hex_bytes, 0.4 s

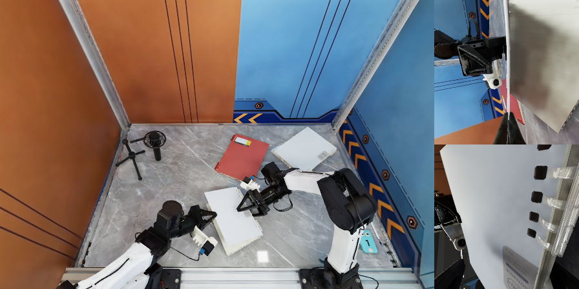R 100 812 330, -84 39 -39, 37 92 11, 94. L -16 769 300, 83 37 42, -32 93 -17, 2. Camera 890, 0 77 63, 100 0 0

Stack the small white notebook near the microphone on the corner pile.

7FF7FE8048028077FA0028077E480181B807806FFF
